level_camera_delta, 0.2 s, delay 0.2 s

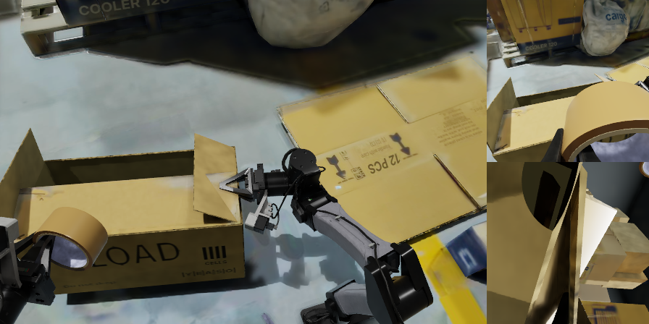R -42 757 399, -100 0 -6, 1 -100 -9, 4. L -309 546 198, 13 29 95, 99 2 -14, 13. Camera 1061, 0 85 52, 100 0 0

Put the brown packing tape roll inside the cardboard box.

R502508449520501504496 L500500500500500500487
